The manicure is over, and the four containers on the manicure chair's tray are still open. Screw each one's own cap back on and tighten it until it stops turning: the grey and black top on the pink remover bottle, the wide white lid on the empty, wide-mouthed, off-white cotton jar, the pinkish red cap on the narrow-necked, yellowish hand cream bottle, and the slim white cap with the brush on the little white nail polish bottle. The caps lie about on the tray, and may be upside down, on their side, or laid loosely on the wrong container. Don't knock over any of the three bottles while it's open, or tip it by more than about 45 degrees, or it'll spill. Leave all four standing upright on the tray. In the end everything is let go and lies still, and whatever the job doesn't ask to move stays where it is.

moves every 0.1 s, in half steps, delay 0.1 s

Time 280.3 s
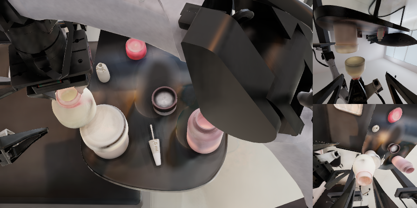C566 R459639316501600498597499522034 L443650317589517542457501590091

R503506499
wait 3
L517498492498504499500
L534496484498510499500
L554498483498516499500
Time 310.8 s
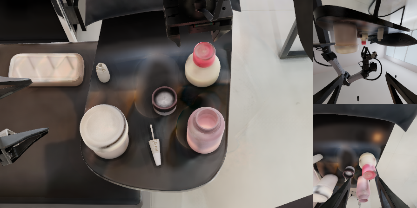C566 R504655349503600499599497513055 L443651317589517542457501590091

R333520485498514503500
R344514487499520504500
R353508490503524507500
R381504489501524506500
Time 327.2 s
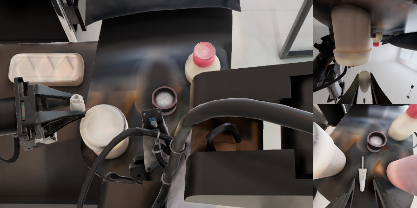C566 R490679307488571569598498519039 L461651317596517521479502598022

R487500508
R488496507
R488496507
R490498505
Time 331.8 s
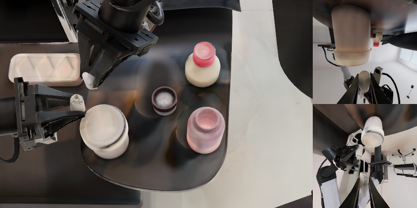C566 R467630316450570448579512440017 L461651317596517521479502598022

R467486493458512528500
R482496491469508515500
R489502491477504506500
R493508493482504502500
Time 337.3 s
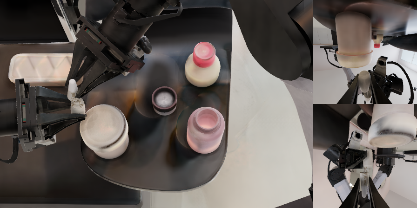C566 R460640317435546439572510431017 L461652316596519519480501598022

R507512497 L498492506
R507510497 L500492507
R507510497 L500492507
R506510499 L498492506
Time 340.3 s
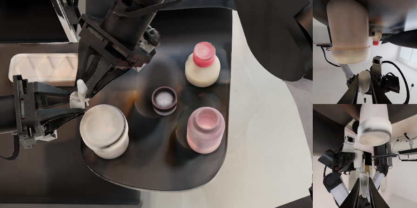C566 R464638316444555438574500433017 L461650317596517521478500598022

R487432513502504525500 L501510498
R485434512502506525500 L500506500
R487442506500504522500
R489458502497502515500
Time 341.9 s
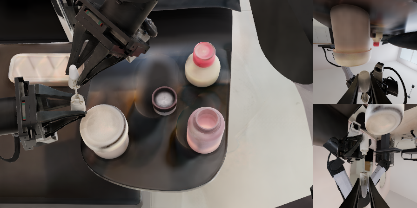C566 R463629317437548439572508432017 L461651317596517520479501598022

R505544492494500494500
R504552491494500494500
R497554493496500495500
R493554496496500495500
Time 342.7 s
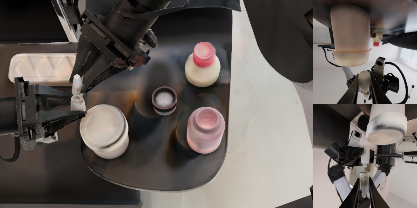C566 R462637317435548441571511431017 L461651317596517520479501598022

R492528490496498495500
R494524491496498495500
R495524490496496495500
R496524488497496493500
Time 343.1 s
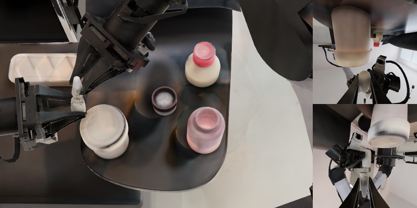C566 R461639318435548441571511430017 L461651317596517520479501598022

R496524488497496493500
R496524488497496493500
R496524488497496493500
R497524491497496493500
R501524496497498493500
R502522501
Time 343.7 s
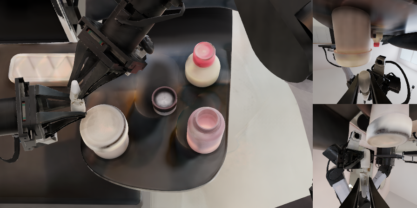C566 R461640316436547440572510431017 L461652317596517520479501598022

R501510503
R502508504 L502496501
R502508504 L502496501
R501506503 L502496501
R501506503 L502496501
R501506503
R501506503
R501506503
R501506503
R502506501
R503504502
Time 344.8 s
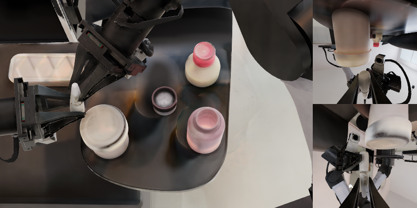C566 R461641316436547439572508431017 L461652317596518520479501598022

R503504502
R502504501
R502504501
R502500501501500498540
R502496501501500498540
R499484497497500505529
R492464495495502511509 L501508491497504505490
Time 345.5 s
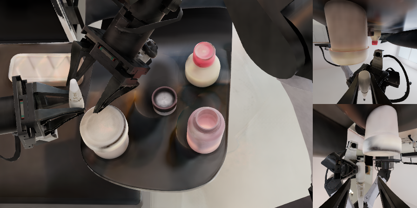C566 R462646317440554440573506432058 L461650318596515523476500597022

R489458495495502516500 L501508491496504507490
R489456495492502516500 L501508491496504507490
R488454492492502516500 L502508494498504506490
R487456494494502517500 L501508496
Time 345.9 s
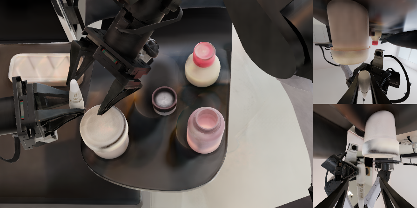C566 R462646317441555441573505432065 L461650317596516522477501597022

R489458495495502516500 L499508497
R491462496494502513500 L501506498
R492468497498500511500
R496476499499500509500
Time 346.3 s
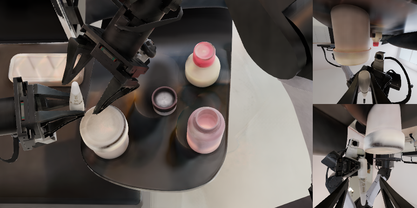C566 R461644316438550440573507432065 L461651317596517521478501598022

R497486501
R500494500
hold
hold
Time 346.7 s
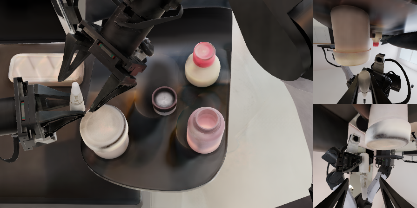C566 R461641316437548439572509431065 L461651317596518521478501598022

hold
hold
hold
hold
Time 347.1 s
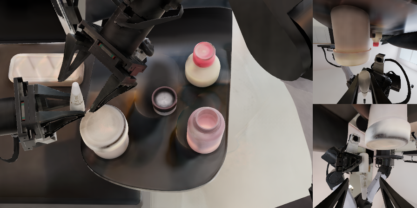C566 R461641316437548439572509431065 L461651317596518521478501598022

hold
hold
R510486511503504499500
R517470521504508501500
R530454539514508507500
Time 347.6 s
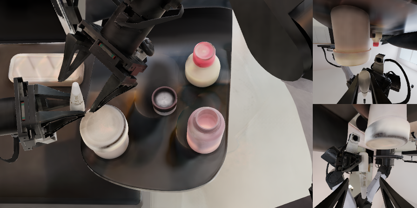C566 R461640316436548439572509431065 L461651317596518521478501598022

R540448552524508511500
R533462545549486520500
R523476531572464525500
R512490518589440532500
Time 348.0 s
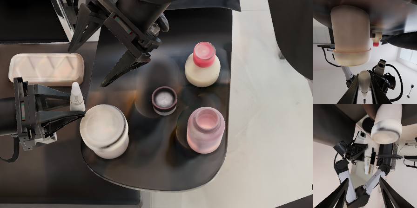C566 R466631323432551447570524433065 L461651317596518521478501598022

R511496509600428534500
R505500503603416536500
R502500497604410534500
R499502497601404535500
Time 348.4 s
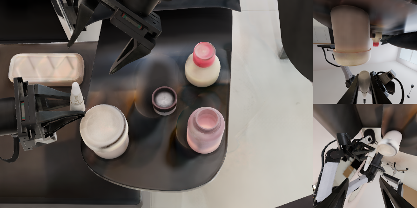C566 R468628324439563452578558477065 L461651317596517521478501598022

R499504497598400533500
R498506499593396530500
R497506498591392528500
R496508499587390528500
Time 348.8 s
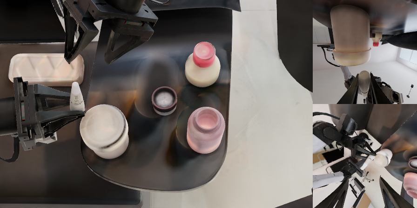C566 R467627323451576458557564550065 L461651317596517521478501598022

R497508498585388527500
R497508498582384525500
R497504498580382521500
R496500499578380520500
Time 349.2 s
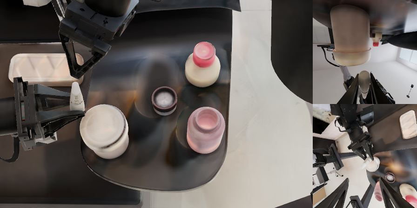C566 R467627322461585464516544588065 L461651317596517521478501598022

R496498499575380518500
R497498498571378515500
R497496498571376513500
R494498498567376508500
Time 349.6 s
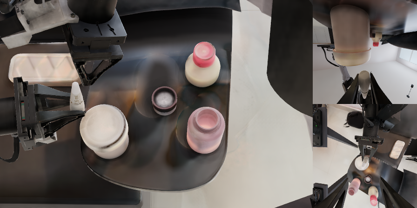C566 R465626321469592475457510590065 L461651317596517521478501598022

R494498498565376507500
R496502499557384501500
R501506498550394497500
R502514501541410496500
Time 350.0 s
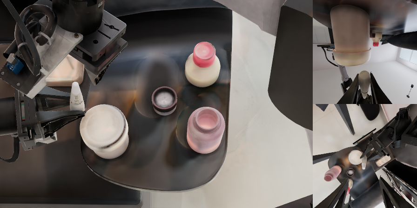C566 R464625319477596487414486549065 L461651317596517521478501598022

R499518502533424493500
R503518502522450493500
R503518502514472493500
R503516502507486493500
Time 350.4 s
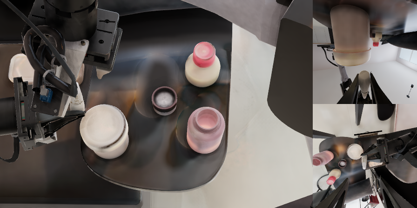C566 R464625319481598494402482512065 L461651317596517521478501598022

R502516501504494493500
R501516498503496495500
R499516497
R501516498
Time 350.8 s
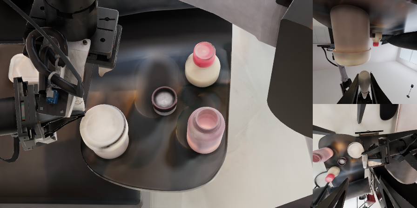C566 R464625319482598495402482509065 L461651317596517521478501598022

R501514498
R502512501
R500510500
R500508500
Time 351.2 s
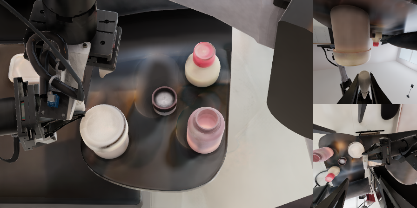C566 R464626319483598496402483509065 L461651317596517521478501598022

R500506500
R498506499
R498506499
R498504499
R500504500
R500504500
R500504500
R500504500
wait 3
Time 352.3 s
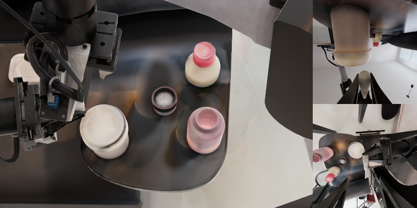C566 R464627319484599495402484509065 L461651317596517521478501598022

hold
R499524494498500496495
R499548490495498492495
R496564488497496493494
R492568487499496494494
R491556492499496497494
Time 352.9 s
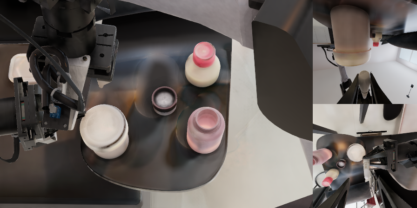C566 R463634318486599494401486507058 L461651317596517521478501598022

R492548495501498498494
R497538498500498500494
R499530497500500500494
R497510501502500501494
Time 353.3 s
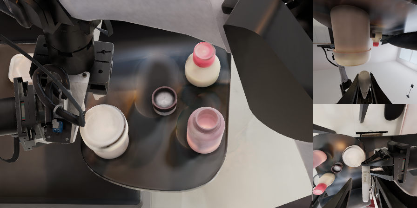C566 R462642317485599494401486506049 L461651317596517521478501598022

R494494501502500504494
R494490501502500504494
R494490501
R497490501
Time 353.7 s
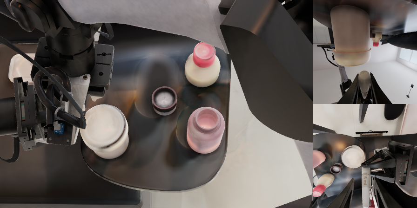C566 R461643317485599494401485506041 L461651317596517521478501598022

R497490501
R497490501
R497490501
R497490501
R497490501
R497490501
R497492501
R497492501
R499492502
R499492502
R499492502
R499492502
R499494502
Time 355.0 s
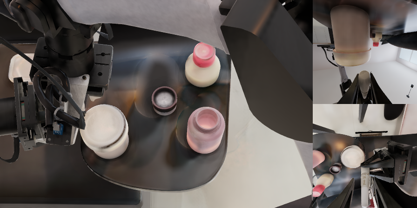C566 R461643317484599495401485506041 L461651317596517521478501598022

R499496502
hold
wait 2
R500498500500500500495
R500498500500500500495
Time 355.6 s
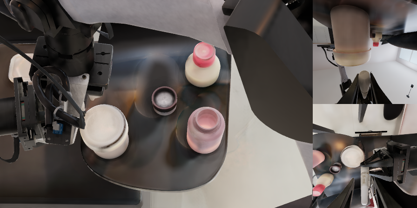C566 R461642317484599495401484506040 L461651317596517521478501598022

R500498500500500500495
R500498500500500500495
R500498500500500500495
R499498502500500500495
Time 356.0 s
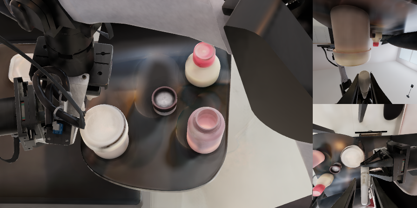C566 R461642317484599495401484506031 L461651317596517521478501598022

R499498502500500500495
R499498502500500500495
R500502500500500500495
R500502500500500500495
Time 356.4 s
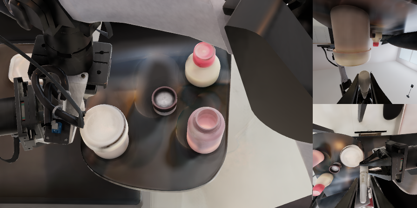C566 R461642317483598495402484506025 L461651317596517521478501598022

R503502499501500498495
R503502499499500497495
R502502501500500500495
R500502500500500500495
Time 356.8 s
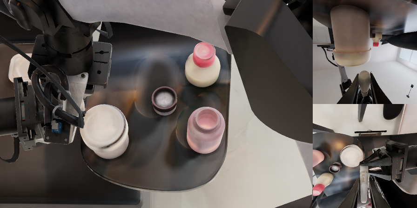C566 R461642317483599496402484506019 L461651317596517521478501598022

R501502498500500500495
R501502498498500499495
R501502498498500499508
hold
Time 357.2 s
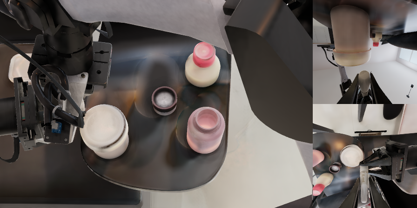C566 R461642317483599496402484506018 L461651317596517521478501598022

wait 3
R498510499
R498520499
R499520497
R502520497
R502518497
R502518497
R502518497492534497500
R502518497486568496500
R501516498481596492500 L499496502
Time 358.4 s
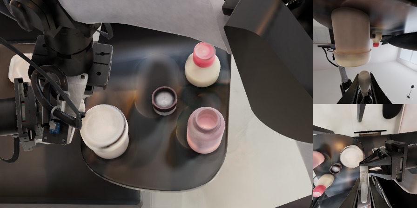C566 R461642317483598495402484513018 L461652317596518521479501598022

R501514498478610493500 L499494502
R501514498478618493500 L499494502
R501514498477622492500 L499494502
R499514497476622494500 L499494502
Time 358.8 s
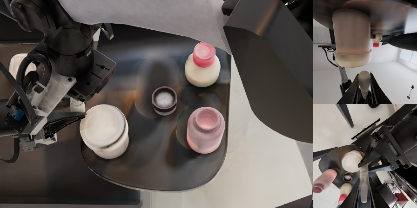C566 R461643317484599496421490561018 L461652317596518521479501598022

R498512499476624494500 L499494502
R498512499476624494500 L501494503
R498512499476624494500 L501496503
R498514499476624494500 L501496503
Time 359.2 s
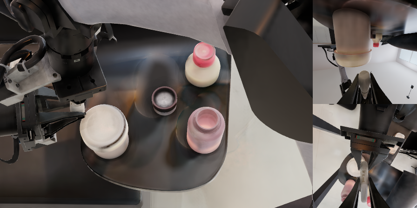C566 R461643317484599495469499595018 L461652316596518521478502598022

R498514499476624494500 L501496503
R500514500476624494500 L501496503
R500514500476624494500
R500514500476624494500
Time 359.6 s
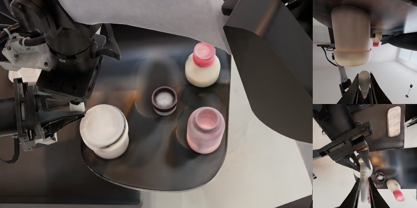C566 R461643317484599495528509595018 L461651317596517522478502597022

R500512500476624494500
R500512500486570496500
R500512500496516499500
R500512500500492500500
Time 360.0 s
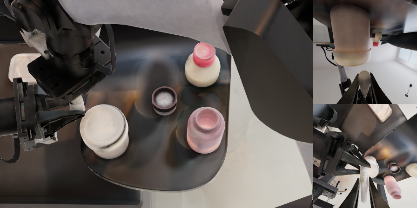C566 R461643317484599495570515570018 L461651317596517522477502597022

R502512501500490500500
R502512501492532497500
R502512501484574495500
R500512500477610495500
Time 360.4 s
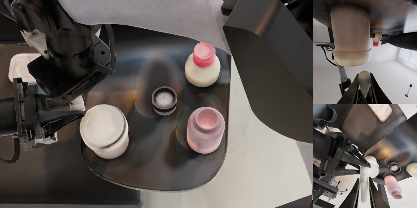C566 R461643316484599495577516562018 L461651317596517522478502597022

R502512501476630494500
R502512501474638493500
R501510503474642493500
R502510504474644493500
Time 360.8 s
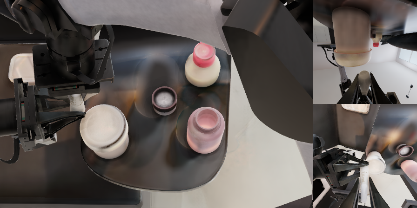C566 R461643316484598494598517512018 L461652317596517521478502598022

R502508504474646493500
R502508504472650491500
R502508504472650491500 L501496503
R501506503480610494500 L501496503
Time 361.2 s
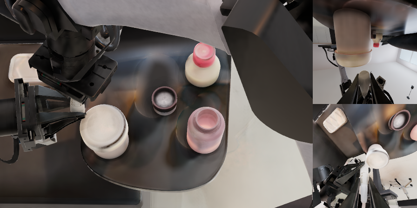C566 R461643316484598494583511445018 L461652316596518521479502598022

R501506503488570497500 L501496503
R501506503494538498500 L499496502
R500506500497520498500 L499496502
R500506500498510499500 L499496502
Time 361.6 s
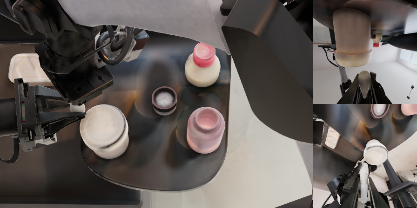C566 R461643316484599494559505419018 L461652316596518521479502598022

R499506502500506500500 L499496502
R500506500 L499496502
R500506500 L499496502
R502506501 L499496502
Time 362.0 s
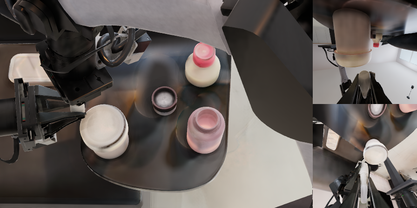C566 R461643316483598494555505417018 L461652316596518521479502598022

R502506501 L499496502
R500506500 L499496502
R500506500
R500506500
R503490502498498499506
R505474503
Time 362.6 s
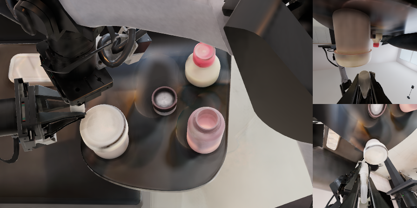C566 R461643316483598495555505417018 L461652316596518521479501598022

R504474505
R501478506
R499482504 L500506500
R501484503 L500506500
